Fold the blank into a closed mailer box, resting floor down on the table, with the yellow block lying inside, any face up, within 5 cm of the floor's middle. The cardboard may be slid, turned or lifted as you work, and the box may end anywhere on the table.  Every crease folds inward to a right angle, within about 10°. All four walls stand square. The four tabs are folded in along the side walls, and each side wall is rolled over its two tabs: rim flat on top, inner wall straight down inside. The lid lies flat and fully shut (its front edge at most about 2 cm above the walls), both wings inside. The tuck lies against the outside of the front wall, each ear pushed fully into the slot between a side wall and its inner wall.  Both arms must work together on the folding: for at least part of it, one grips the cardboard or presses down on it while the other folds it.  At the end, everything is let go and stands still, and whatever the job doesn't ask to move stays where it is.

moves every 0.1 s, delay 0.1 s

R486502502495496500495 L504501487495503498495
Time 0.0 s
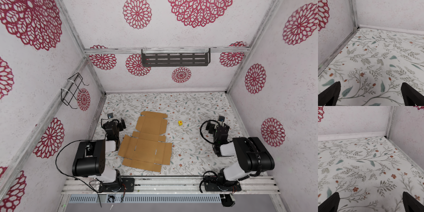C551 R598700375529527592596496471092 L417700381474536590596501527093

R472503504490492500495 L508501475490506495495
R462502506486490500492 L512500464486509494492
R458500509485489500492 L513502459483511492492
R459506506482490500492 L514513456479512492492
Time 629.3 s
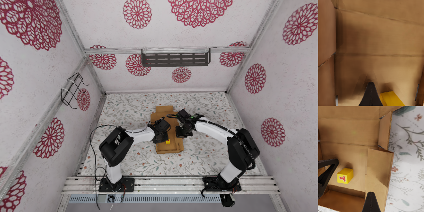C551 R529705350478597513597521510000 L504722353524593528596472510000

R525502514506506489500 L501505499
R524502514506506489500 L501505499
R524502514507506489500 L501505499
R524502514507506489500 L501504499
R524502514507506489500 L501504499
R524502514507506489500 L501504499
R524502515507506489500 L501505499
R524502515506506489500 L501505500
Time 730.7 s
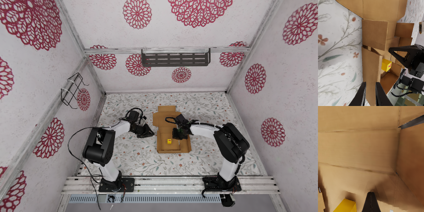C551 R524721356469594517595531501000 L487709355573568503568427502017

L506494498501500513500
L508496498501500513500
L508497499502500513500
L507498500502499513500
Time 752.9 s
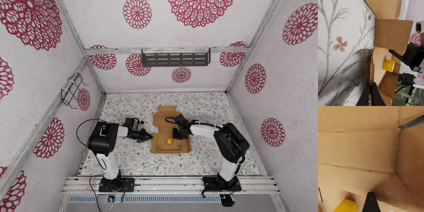C551 R524721356469594517595531501000 L485718354588547505547412502006

L506489501
L505490501
L504492501501502497500
L504494501501502497500
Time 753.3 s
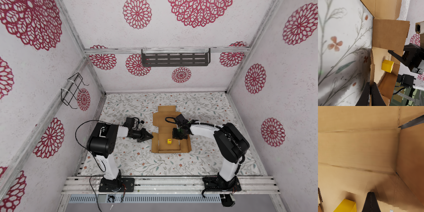C551 R524721356470594518595531501000 L486717354587548505548412503006

L504494501501502498500
L504494501501502498500
L504494501501502497500
L504494501501502497500
L504494501501502498500
L504494501501502498500
L504494501501502497500
L503494501501502497500
L504494501501502498500
L504494501501502498508
L504494501501502497500
L503494501501502498500
L504494501501502498500
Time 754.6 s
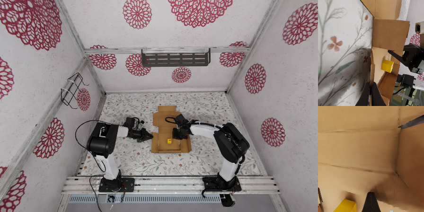C551 R524721356470594518595531501000 L486717354587548505548412503006

L504494501501502497500
L503494501501502497500
L504494501501502498500
L504494501501502498500
L503494501501502498500
L503494501501502497500
L503494501501502498500
L503494501501502498500
L504494501501502497500
L503494501501502498500
L503494501501502498500
L503494501501502498500
L503494501501502498500
L503494501501502498500
L503494501501502498500
L503494501501502498500
L503494501501501498500
L503495501502501497500
L503495501502501497500
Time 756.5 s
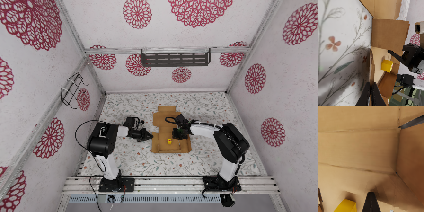C551 R524721356470594518595531501000 L486717354587548505548412503006

L503495501502501497500
L504494501502501497500
L504494501502501496500
L504493501502501496500
L505493501502501496500
L505492501502501496500
L506492501502501495500
L506492501502501495500
L507491501502501495509
L507491501502501494500
L507491500502501494500
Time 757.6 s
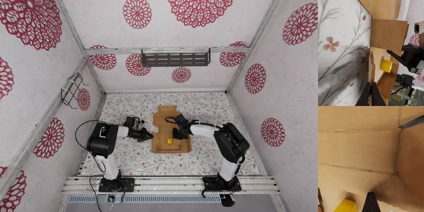C551 R524721356470594518595531501000 L487716354588548505548412503006

L507492500502501494500
L506493500502502495500
L505494500502502495500
L505494499503502496500
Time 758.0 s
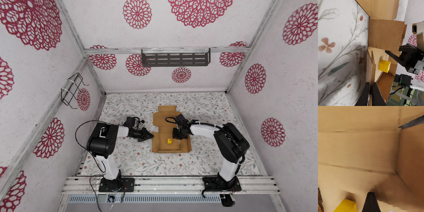C551 R524721356470594518595531501000 L487716354588547505547412504007

L505494499503502496500
L505494499502502496500
L505494499502502496500
L505494499503502496500
L505494499502502496500
L505494499502502496500
L505494499502502496500
L505494500503502496500
L505494499502502496500
L505494499502502496500
L504495499502502496500
L504495499502502496500
L504495499502502496500
L504495499502502496500
L505494499502502496500
L505494499502501496500
L504495499502501496500
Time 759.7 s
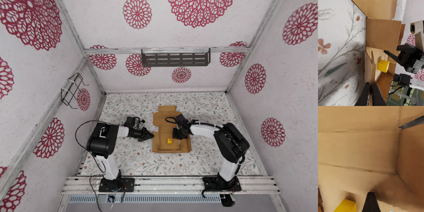C551 R524721356470594518595531501000 L488715354589545505545411503008

L504495499502501496500
L505495499501501496500
L505495499501501496500
L505495499501501496500
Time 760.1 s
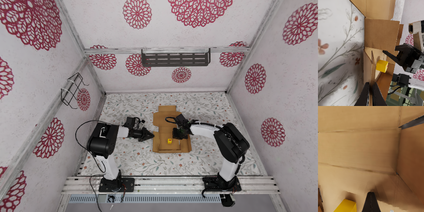C551 R524721356470594518595531500000 L488715354590544505544410503008

L505495499501501496500
L506495499501502496509
L506495499501502496500
L506495499501502496500
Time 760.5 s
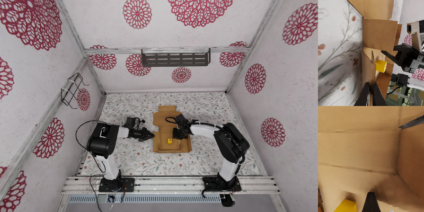C551 R524721356470594518595531500000 L489714355590542506542409503009

L505496499501501497500
L504497499501501497500
L504497499501501496500
L504497499501501497500
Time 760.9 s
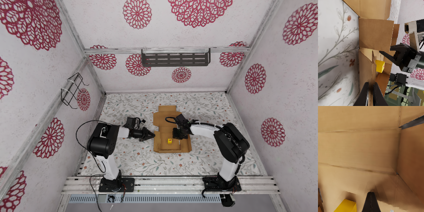C551 R524721356470594518595530500000 L490713355591541505541409503009

L504498499501501497500
L503498499501501498500
L503498499
L503498499
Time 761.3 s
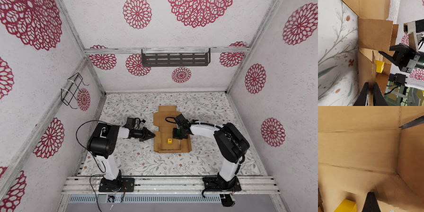C551 R524721356470594518595530500000 L490713355591540506540408503010

L503498499
L503498499
L503498499
L503498499
L502499499
L502499499
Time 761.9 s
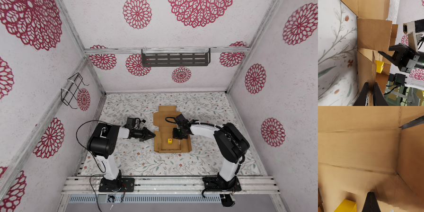C551 R524721356470594518595530500000 L490713355592540506540408503010

L502499499
L502499499
L501499499
L501499499
hold
L501499499
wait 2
R499501499 L501499499501501497500
R500501500 L502499499501501495500
L502499499500501494500
L501500499500501493500
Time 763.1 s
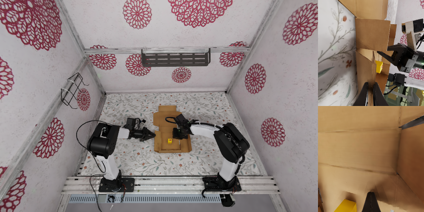C551 R524721356470594518595530500000 L490713355592538506538408502010

L501500499499502492500
L500500499499502492500
L500500499499501492508
L499500499499501492500
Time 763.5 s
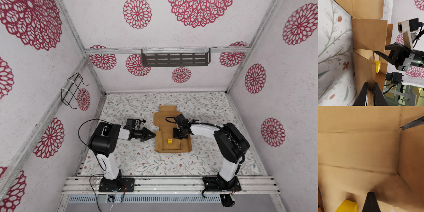C551 R524721356470594518595530500000 L491712355594533506533406501011

L499501499499500492500
R499501499 L498502499498500492500
L498502499498500494500
R499501499 L497502500498500496500
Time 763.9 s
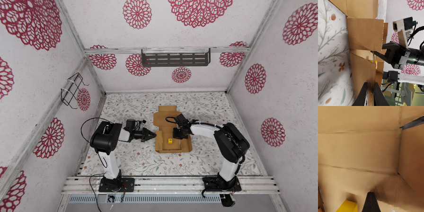C551 R524721356470594518595530500000 L492712354596526505526403500012

L497502501
L496504501
R499501499 L496505501
R499502499 L496505501
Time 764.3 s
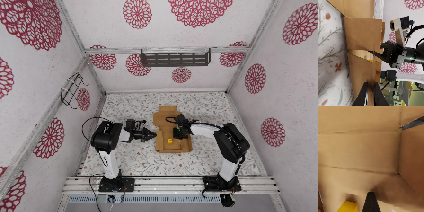C551 R524721356470594518595530500000 L492711354597523505523403500012

R499502499 L496506501
R499502499 L496506501
R499502499 L496506501
R499502499 L496506501
R499501499 L496506501
R499502499 L496506501
R499502499 L496506501
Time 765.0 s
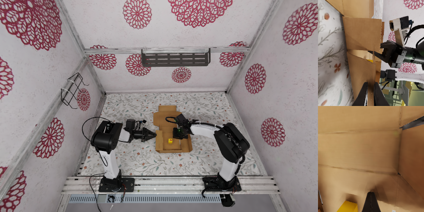C551 R524721356470594518595530500000 L492711354597522504522403500012

R499502499 L496506501
R499502499 L496505501498498502500
R499502499 L496505501498498502500
R499502499 L496505501498498502500
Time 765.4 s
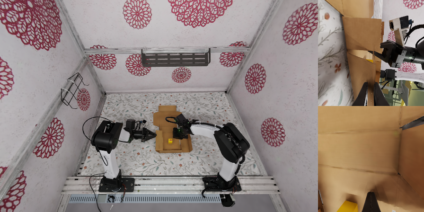C551 R524721356470594518595531500000 L492711354598522504522402499012

R499502499 L496505501498498502500
R500501499 L496504501498498502514
R500500500500500500500 L496504501498498502506
L496505503498497503500
L495508507498494505500
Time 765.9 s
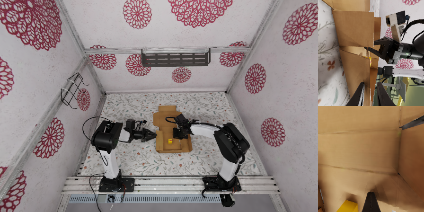C551 R524721356470594518595531500000 L493709352598518500518402499020

L493508508498493506500
L491509509498493507500
L489509509499493507500
L489509509499492508500
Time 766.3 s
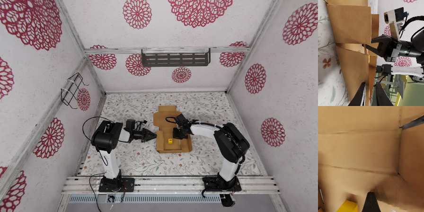C551 R524721356470594518595531500000 L493709351599517498517401499018

L486507511499492508500
L483505513500491508500
L481504513500492508500
L481504512500492508500
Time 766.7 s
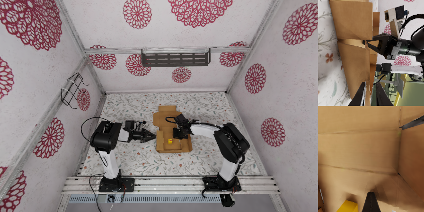C551 R524721356470594518595531500000 L491708351599516498516401500018

L485503511500493512500
L487502509499493515500
L489501509499493519500
L489503509498492522500
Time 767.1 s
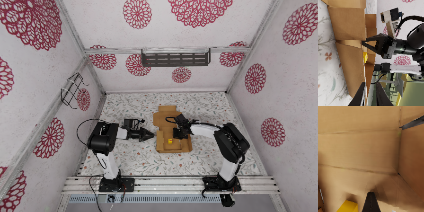C551 R524721356470594518595531500000 L489705352598518498518402498018

L488507507497492524500
L487510506496492525500
L486511505496493526500
L487511504497494526500
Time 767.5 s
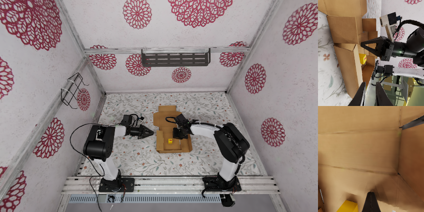C551 R524721356470594518595531500000 L488701354596528501528404497018

L489511502497494526522
L489512501498494527522
L489512501498493527512
L488512503499493527500
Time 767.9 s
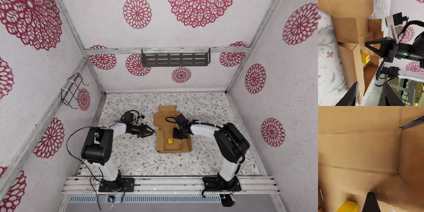C551 R524721356470594518595531500000 L488700353592540501540408497039

L487511504499493527500
L487511504499492528500
L486510504499492528500
L485510504499492528500
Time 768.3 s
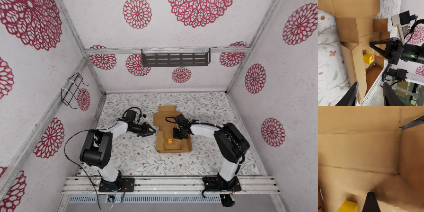C551 R524721356470594518595531500000 L490699353585552501552415496039

L483509505499491527500
L482509505499491527500
L482508504499491528500
L481506504500491528500
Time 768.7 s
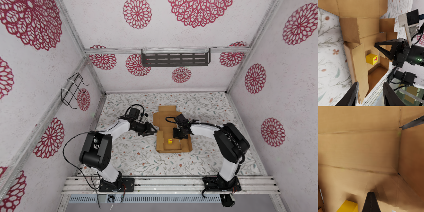C551 R524721356470594518595531500000 L491699353577563502563423495039

L481507504500491528530
L479508504500491528530
L479509504501491528516
L479510505501492528500
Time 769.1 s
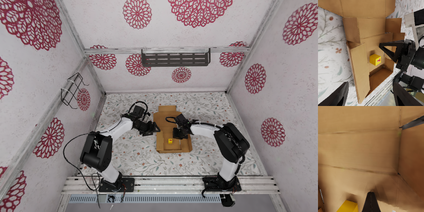C551 R524721356470594518595531500000 L493698353568574503574432495069

L478511504501492528500
L477511505501491528500
L476513505500491529500
L476514505500491529500
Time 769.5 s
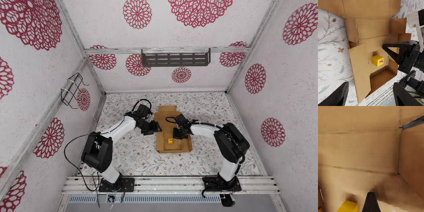C551 R524721356470594518595531500000 L494697353558581505582442494069

L475514506500492529500
L474514505500492529500
L473513505501492530500
L473512505501492530500
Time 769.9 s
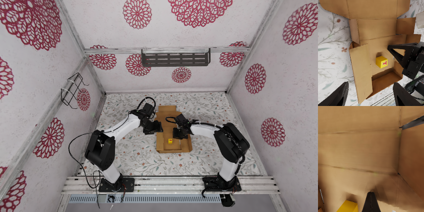C551 R524721356470594518595531500000 L496698353546588506589454494069

L472511505502492526500
L470510505502492522500
L469510505501492519500
L470508506502493517500
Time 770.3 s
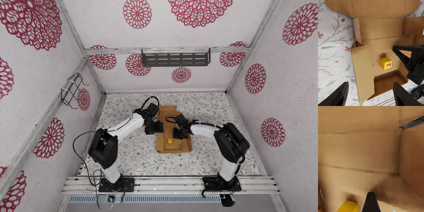C551 R524721356470594518595531500000 L496699353537593506593463495069

L472508506502494516500
L473507506502494515500
L474507506502494515500
L474507506502494515500
L473507506502494515500
L473507506502494515500
L473507506502494515500
L473507506502494515500
L473507506502494515500
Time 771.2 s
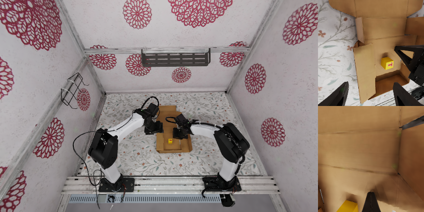C551 R524721356470594518595531500000 L496699353536593506593464496069

L476506506502495514500
L480505507503496512500
L484504507503497510500
L486504507503497509500
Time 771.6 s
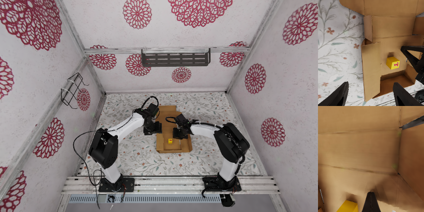C551 R524721356470594518595531500000 L493700352531595505595469498069

L488503507503498508500
L488503507504498507500
L488503507504498507500
L489503507504498507500
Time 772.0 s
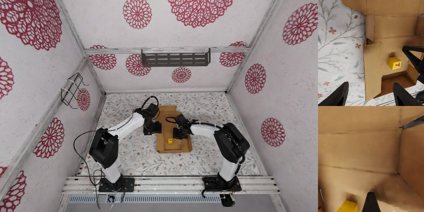C551 R524721356470594518595531500000 L492700352530595505596471498069

L489503507504498507500
L489503507504498507500
L488503507504498507500
L488503507504498507500
L490503506503498506500
L491502505503498505500
L491502505503498505500
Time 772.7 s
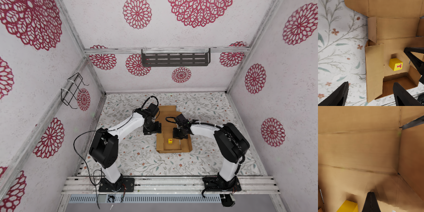C551 R524721356470594518595531500000 L492700353528596506596472498069

L491502505503499505500
L491502505503499505500
L492502505503499505500
L491502505503498505500
L492502505503498505500
L492502505503499505500
L492502505503499505500
L492502505503499505500
L493503505503499507521
L494503505503498510521
L495504505502498511511
L497503504502499511500
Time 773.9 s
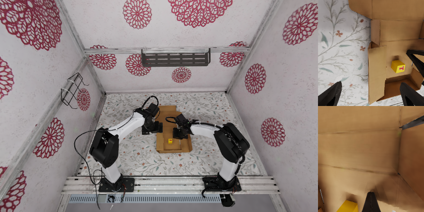C551 R524721356470594518595531500000 L491700354524597507597476499089

L497503503501499512500
L496503502501498512500
L496503502501498512500
L494504501501498512500
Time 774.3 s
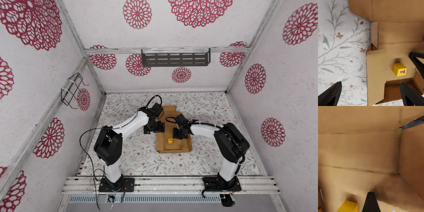C551 R524721356470594518595531500000 L493701355517598508599483499089

L494504502501498512500
L494504502501498513500
L495503502501498513500
L495503502501498513500
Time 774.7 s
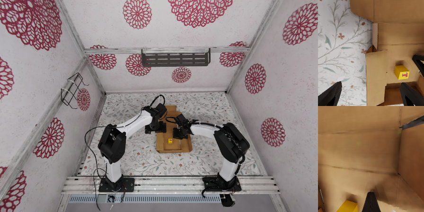C551 R524721356470594518595531500000 L494702355509599508600491499089

L494503501502498513500
L493503501501498513500
L492502501501499511500
L491501501501499508500
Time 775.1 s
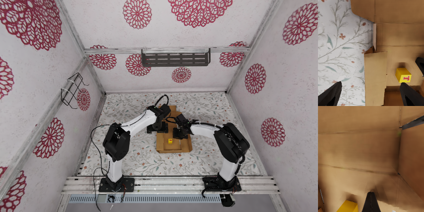C551 R524721356470594518595531500000 L495702355502600508600498500089

L490501500502499507500
L491500500502499506500
L491500501502499505500
L492500500501499505500
